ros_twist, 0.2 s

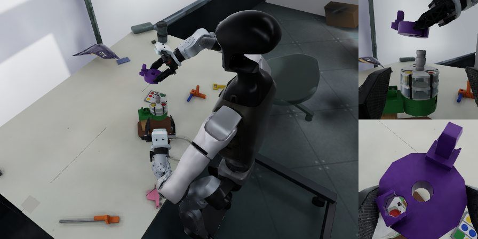R 347 -35 240, 53 68 -51, 76 -65 -8, 68. L 228 94 192, 56 -78 29, -81 -59 0, 69. Camera -109 506 825, 34 -54 -77, -84 -53 0

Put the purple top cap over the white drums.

right_twist: {linear: {x: -0.072, y: 0.072, z: -0.011}, angular: {x: -0.23, y: -0.02, z: 0.61}}
right_gripper: {position: 0.055}
left_twist: {linear: {x: -0.002, y: 0.000, z: -0.002}, angular: {x: 0.00, y: 0.00, z: 0.00}}
left_gripper: {position: 0.070}
